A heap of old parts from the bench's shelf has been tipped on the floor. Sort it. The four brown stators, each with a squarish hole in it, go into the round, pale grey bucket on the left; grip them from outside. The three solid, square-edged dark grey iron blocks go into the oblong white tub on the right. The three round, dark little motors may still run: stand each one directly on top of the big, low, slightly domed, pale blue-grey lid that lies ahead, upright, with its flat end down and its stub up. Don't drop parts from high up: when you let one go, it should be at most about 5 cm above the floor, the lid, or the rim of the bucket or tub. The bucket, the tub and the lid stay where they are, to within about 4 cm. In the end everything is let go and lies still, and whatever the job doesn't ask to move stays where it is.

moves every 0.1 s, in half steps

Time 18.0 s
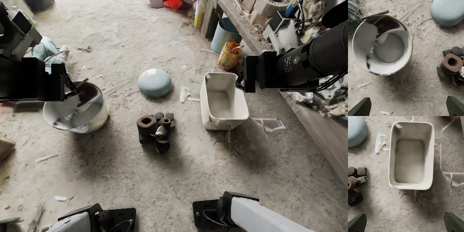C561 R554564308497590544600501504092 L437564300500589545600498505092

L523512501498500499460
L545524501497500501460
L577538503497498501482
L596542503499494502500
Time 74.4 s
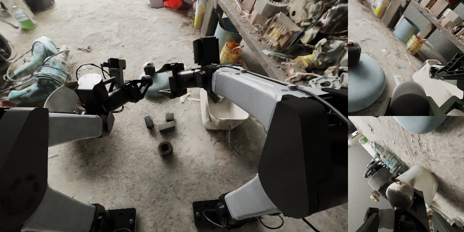C561 R489597338416547527519571432063 L480599343568513572563440451042

R486498517
R500486519506504499500
R502484518508504498500
R502484518508504498500
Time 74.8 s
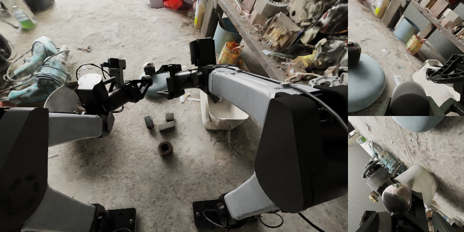C561 R488598338416548526519571432063 L480599343568513572563440451042

R502486516508504498500
R502488516506504499500
R502492508
R485504512
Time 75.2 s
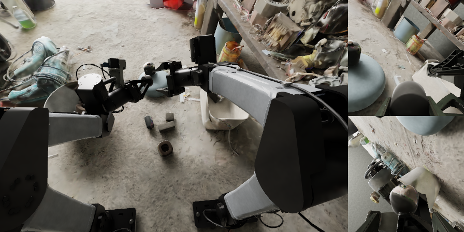C561 R488596340417547529518573434063 L480599343568513572563440451042

R468518512
R461524512
R466526509
R475520510
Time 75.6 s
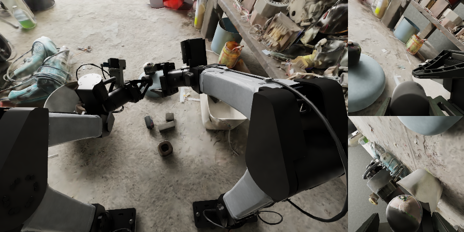C561 R482600342417547529519573434063 L480599343568513572563440451042

R475516510
R482510505
R491508503
R499502502500500500460
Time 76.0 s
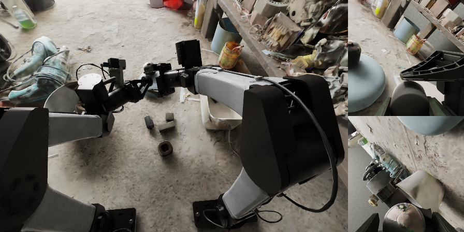C561 R479601343417548529518573434053 L480599342568513572563440451042

R499500502500500500460
R500502500500500500460
R500504500499500502460
R500504500499500502460
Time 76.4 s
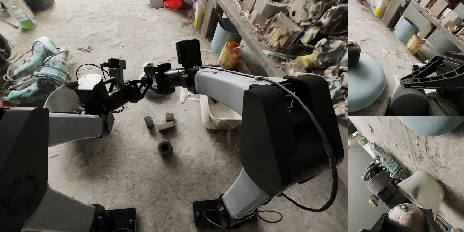C561 R479601343417547529518573434042 L480599343568513572563440451042

R500504500497500501460
L500500500500502500523
L500500500500502500523
L500500500500502500520
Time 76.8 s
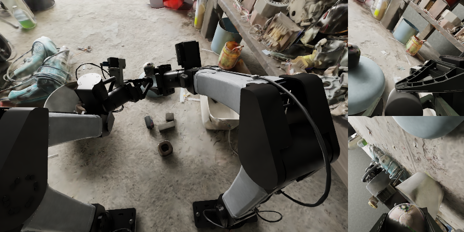C561 R479603344418549529518571432042 L480598343569512572563441450063

R499490497 L501506498
R499480494505498503490 L501508498
R498480496505496503490 L500506500
R499480494 L482504481
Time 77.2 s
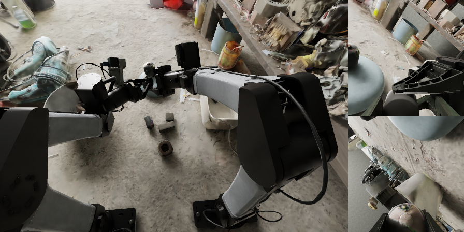C561 R479604344418549529518571432042 L480598343569512571562441449064

R498480496 L464502464
R498482496 L451498447
R498482496 L452500435
R499482497 L474504449
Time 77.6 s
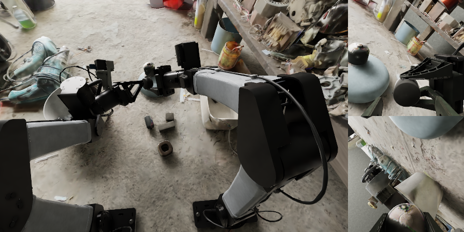C561 R479603343417549528519571432042 L472596337568511573563441450064

R499484497 L491510466
R501486498 L504514476496504499500
R500492500 L503516481493502500500
L500516481493500500500
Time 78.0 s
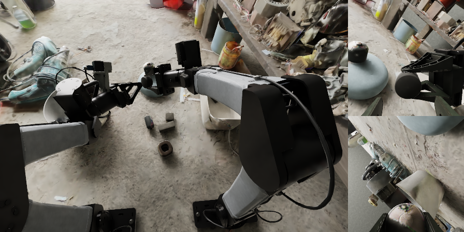C561 R479601343417547528519572434042 L472596335569511571562441449064

L499512483
L499508487
L499506494
L499506497
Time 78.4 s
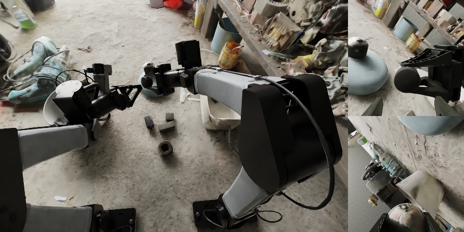C561 R479601343417547528519573434042 L472597334569512571563440450064

hold
hold
hold
hold
R506504513508500491490 L480494487493488503506
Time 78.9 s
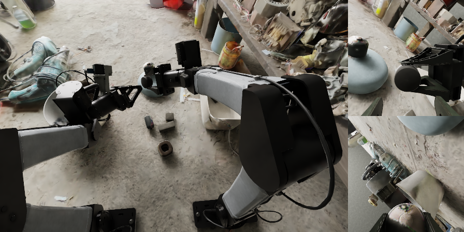C561 R479602343417548528519572434042 L472598333569514571563439451065

R508504524518498483490 L462490475486478507506
R512504544541496467490 L428470467477460521500
R514504559558492455490 L404456468471446533500
R517514566571492443490 L385440475468442548500
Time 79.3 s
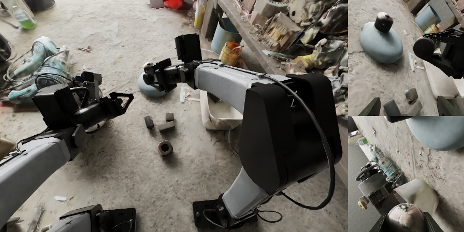C561 R481599347423553535532580449042 L463599322554540575573434483069

R517524566575490437490 L371422489469444561500
R517530566574490431490 L360434492465452568500
R519528570578490429490 L356454487457458570500
R520528575579492427490 L355476481447466570500
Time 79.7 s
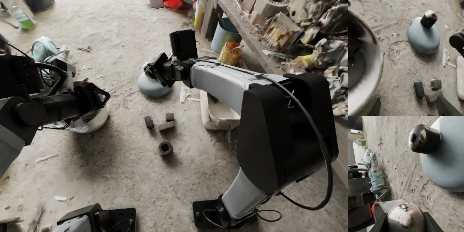C561 R483599355436556552558580485042 L445592315522573565589457518069

R524532573577492426490 L354492478441474569500
R527540568574494424490 L369500481445482562500
R530550563569496424490 L384498484449490555500
R530564553565498423490 L418494497469494540500
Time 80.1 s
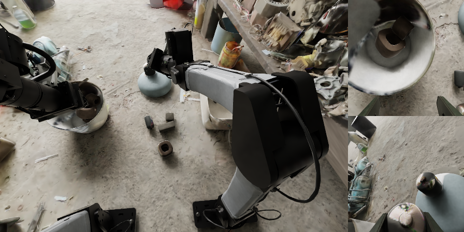C561 R485595366447544573579557522042 L429593309497592538594489533069

R530580546558500423490 L447490508487496527500
R528590538550502428490 L469490511496498517500
R526590529547502433490 L480488513501498510500
R523594520535504444490 L484490513500498507500
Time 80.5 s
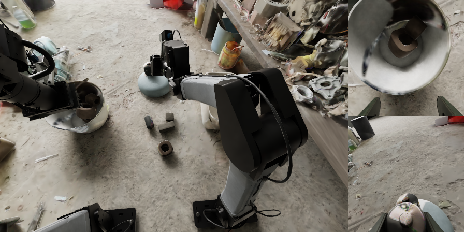C561 R487598373456530584590522539042 L425593309490593535594497533069

R519600515525504452490 L486490515501498506500
R514602507511506464490 L488494511
R512600503503506473490 L494496506
R512590500498508482490 L495498504
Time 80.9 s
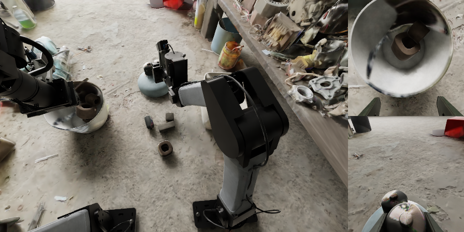C561 R488606374459527587591504542042 L423592310488593535594499534069

R510580499496508488490
R509572497494508491490
R509570497493508493490
R509564497492508495490
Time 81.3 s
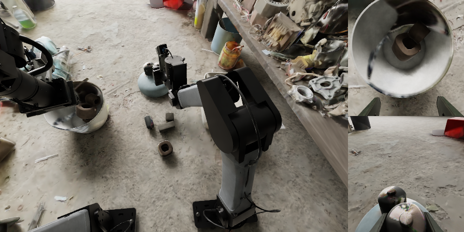C561 R488610375459526587591501542042 L423592310488593535594499534069

R509560497492508495490
R509556494492508495490
R509554494492508495490
R509554494492508495490
R508552496493508496490
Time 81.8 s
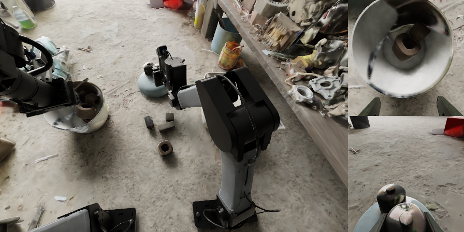C561 R488612375460527588591501541042 L423592310488593535594499534069

R508546496493508496490
R507530497495506497490
R504508501
R501496503
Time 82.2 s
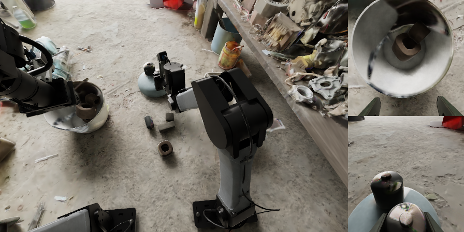C561 R489617374463531588592500539042 L423592310488593535594499534069

R499494502
R499496502
R497496501
R497496501
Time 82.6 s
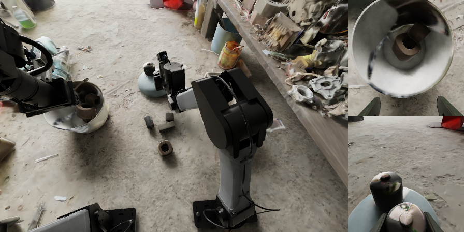C561 R489617374464531588592500538042 L423592310488593535594499534069

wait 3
R499506502
R499514502
R497524501
R498536499
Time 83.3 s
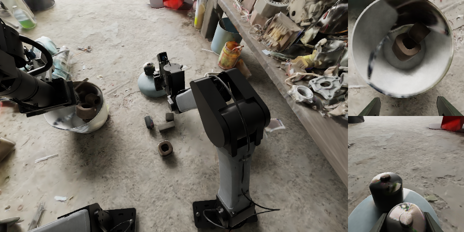C561 R489619374463529588592500538042 L423592310488593535594499534069

R498538499
R499536497
R501532498
R502528497
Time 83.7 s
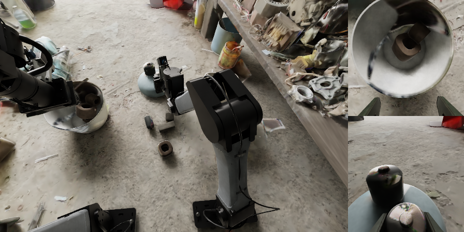C561 R489622375463529588592500538042 L423592310488593535594499534069

R501522496
R501516496
R501512496
R501512496
R502512497496500499520
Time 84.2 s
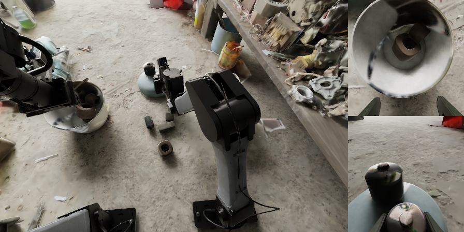C561 R489623375463529588592500538043 L423592310488593535594499534069

R502512497496500499520
R502510497497500501517
R502514497
R502514497
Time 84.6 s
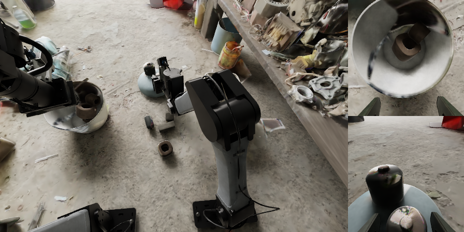C561 R489622375463528589592500538060 L423592310488593535594499534069

R502514494
R502486497
R502460497
R505408496498502499500 L529508493497498498506
R510346499505504503500 L555516486492498497506
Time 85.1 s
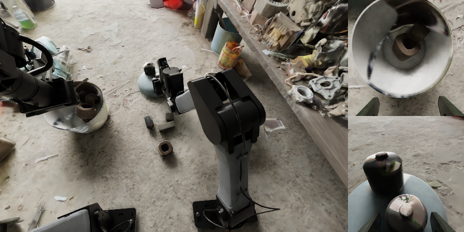C561 R490623372465538585592500538060 L424592310488593535594499534074

R554344469493512503500 L599530469487494494500
R597368439478522500500 L630546451479490491500
R634400416465530499500 L650554436476486489500
R656426411462536496500 L653556435476480489500
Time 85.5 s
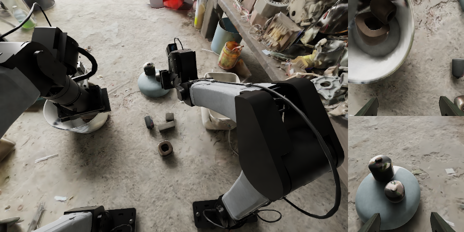C561 R504607359474557578596504529060 L447597306494596526596498529075

R657434414462536496500 L653558431475476491500
R651432415464534496500 L653558431473472490500
R649430416464532496500 L652564430472470491500
R643418421469530496500 L650570429468470494500
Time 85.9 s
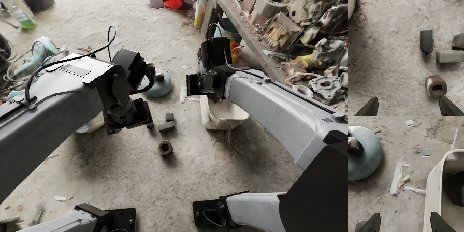C561 R530604340492582557600504508060 L476604298498599515595497532075

R634416428472528496500 L642572430468472494500
R626424432474524495500 L634570435471472493500
R602436447479516496500 L592570455478474493500
R581446457486510496500 L558570474487478494500
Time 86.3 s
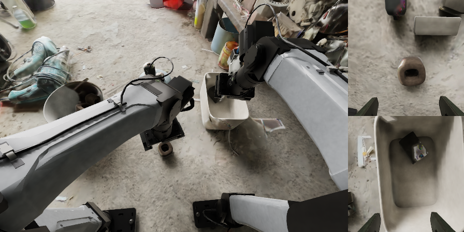C561 R551597326503593537599501490060 L497616291501600503592498539075

R544456484 L520548480491484499500
R520470499 L496534473489490505500
R505474503506496499500 L493522471491494503500
R505476503504496501500 L493520474492496504500
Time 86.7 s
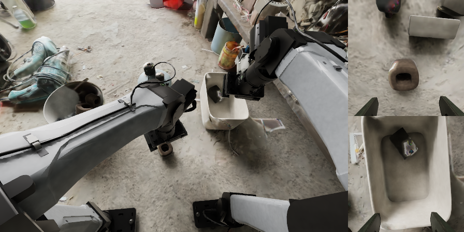C561 R554595324505594535599499489060 L498619292502600503590497543075

R505476503504496501500 L493518474492498504500
R504478505506496499500 L493518474492498504500
R503484502 L493512481493498503500
R502490501 L496508488
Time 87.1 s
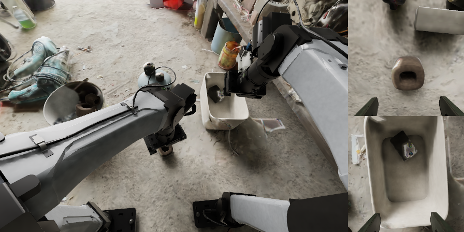C561 R555593325504593536600499490060 L498621289501600500590499544075

R500492500 L497504493
R500494500 L498502496
R501494498
R501496498
R500496500
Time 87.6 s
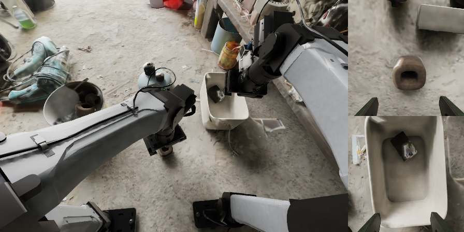C561 R555592325504593536600499491060 L498621289501600499589500545075

hold
hold
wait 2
L500522500
L502544501
